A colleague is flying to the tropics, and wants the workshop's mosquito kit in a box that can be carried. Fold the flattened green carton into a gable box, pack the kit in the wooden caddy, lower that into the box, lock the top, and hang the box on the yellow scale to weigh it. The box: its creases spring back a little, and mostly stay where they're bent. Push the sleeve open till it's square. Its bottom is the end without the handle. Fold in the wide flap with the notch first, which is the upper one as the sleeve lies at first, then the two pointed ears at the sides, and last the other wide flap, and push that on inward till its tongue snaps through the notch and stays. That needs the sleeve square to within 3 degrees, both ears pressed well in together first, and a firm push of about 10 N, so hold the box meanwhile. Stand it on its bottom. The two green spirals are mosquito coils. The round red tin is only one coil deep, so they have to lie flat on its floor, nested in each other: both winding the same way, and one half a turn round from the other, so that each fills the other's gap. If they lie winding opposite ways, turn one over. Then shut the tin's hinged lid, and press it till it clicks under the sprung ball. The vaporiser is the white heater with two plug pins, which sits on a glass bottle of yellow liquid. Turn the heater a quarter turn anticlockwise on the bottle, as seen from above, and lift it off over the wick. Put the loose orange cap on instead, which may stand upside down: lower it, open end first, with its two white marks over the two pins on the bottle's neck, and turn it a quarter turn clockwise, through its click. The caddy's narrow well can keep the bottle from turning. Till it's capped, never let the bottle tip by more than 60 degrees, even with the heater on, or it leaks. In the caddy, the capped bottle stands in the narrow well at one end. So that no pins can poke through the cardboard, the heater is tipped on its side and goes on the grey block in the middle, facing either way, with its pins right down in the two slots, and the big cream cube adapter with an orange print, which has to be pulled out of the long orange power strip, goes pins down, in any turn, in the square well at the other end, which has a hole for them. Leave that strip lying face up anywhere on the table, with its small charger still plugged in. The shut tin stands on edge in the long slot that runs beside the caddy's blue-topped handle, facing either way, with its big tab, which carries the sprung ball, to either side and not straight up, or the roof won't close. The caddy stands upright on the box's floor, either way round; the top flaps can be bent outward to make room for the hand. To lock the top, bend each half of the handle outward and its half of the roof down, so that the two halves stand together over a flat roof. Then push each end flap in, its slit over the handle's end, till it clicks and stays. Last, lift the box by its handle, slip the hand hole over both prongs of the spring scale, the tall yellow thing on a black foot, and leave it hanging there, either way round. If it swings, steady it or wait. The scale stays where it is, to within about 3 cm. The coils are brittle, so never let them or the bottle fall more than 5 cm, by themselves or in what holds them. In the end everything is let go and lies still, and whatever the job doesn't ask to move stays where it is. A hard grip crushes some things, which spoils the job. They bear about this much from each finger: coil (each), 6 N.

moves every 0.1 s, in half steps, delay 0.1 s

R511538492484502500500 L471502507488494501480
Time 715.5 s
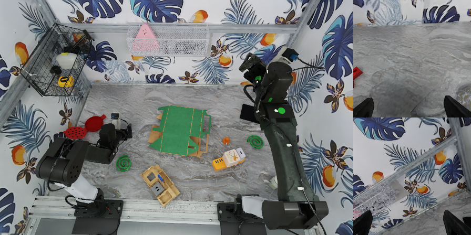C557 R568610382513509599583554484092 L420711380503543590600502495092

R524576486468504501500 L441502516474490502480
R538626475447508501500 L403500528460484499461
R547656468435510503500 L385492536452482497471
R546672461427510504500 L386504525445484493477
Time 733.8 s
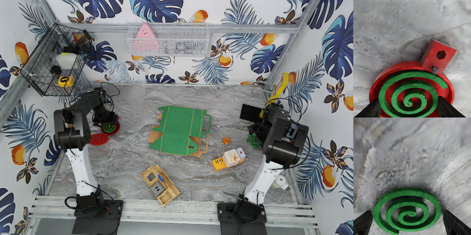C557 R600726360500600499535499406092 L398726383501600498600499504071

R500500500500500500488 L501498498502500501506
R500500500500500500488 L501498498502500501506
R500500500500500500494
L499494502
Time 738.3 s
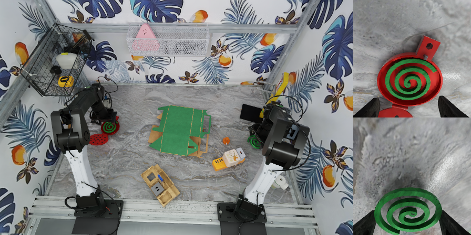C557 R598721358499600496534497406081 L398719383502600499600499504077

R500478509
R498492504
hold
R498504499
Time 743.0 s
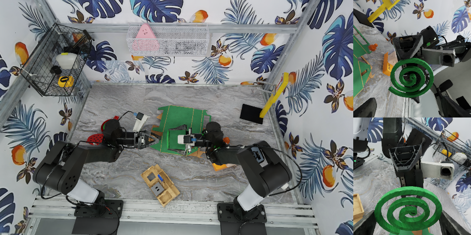C557 R485678339400502505503454589081 L477679341600501497499418443085

L501486498508500498500
L501488498505500498500
L501492498
L501496498
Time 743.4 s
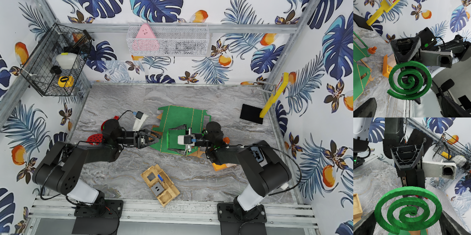C557 R485677339400501504503452588081 L477677341600500497498419441085

hold
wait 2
L517502498496500500500
L529504497492502498500
L533506497489502499500
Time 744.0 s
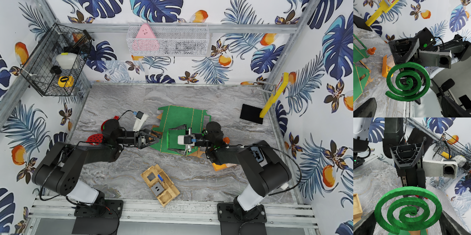C557 R485677339400501504503452588081 L479677340600500496497420440085

L529510504488500498500
L523514508487498500500
L520514509487498500500
L516512509488498501500
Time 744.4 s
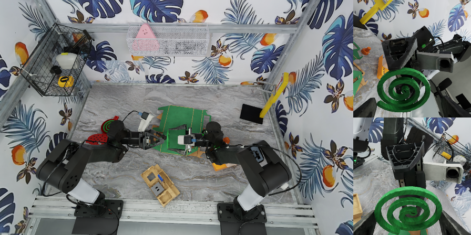C557 R485677339400501504503452588081 L484676339600498494495419442085

L517512507490498501500
L517512507490498501500
L518514505492500502500
L513516505492500502500
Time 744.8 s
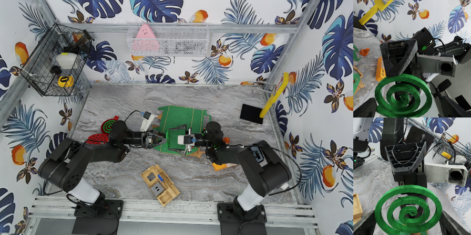C557 R485677339400501504503452588081 L486676339600498495495418442085

L508516507492500502500
L503518506492500502500
L502518505492500502500
L503518504491500504500
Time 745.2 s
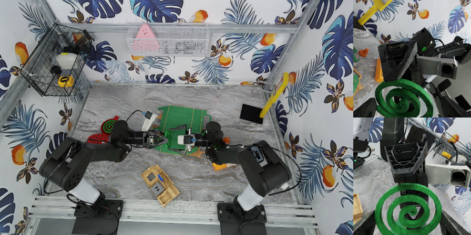C557 R485677339400501504503453588081 L487676339600497494495419442085

L503516504492500502500
L501514503492500502500
L501512503492500502500
L499504502
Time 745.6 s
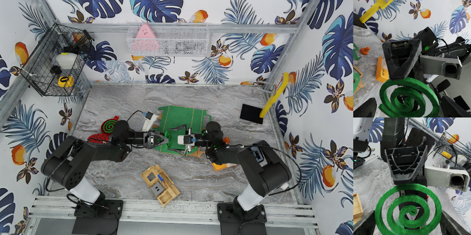C557 R485677339400501504503453588081 L487678340600498494495417445085

hold
hold
L495502502
L490502501
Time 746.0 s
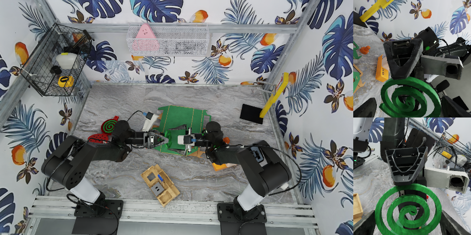C557 R485677339400501504503453588081 L487678340600498495496416446085

L484502500
L482502499
L473502499
L466502495
L462502491
L459502487
